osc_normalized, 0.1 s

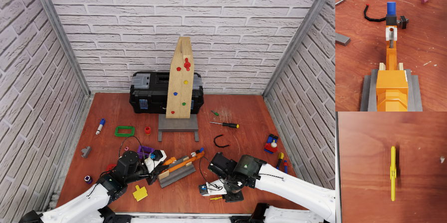R 101 -173 103, 1 1 -100, 100 10 1, 24. L 200 70 139, 42 -83 -38, -89 -45 0, 16. Camera -116 65 887, 63 -1 -78, 1 -100 1

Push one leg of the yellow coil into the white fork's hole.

[0.003, 0.003, -0.080, 0.006, -0.003, 0.003, 0.47, 0.000, 0.000, 0.000, 0.000, 0.000, 0.000, 0.80]
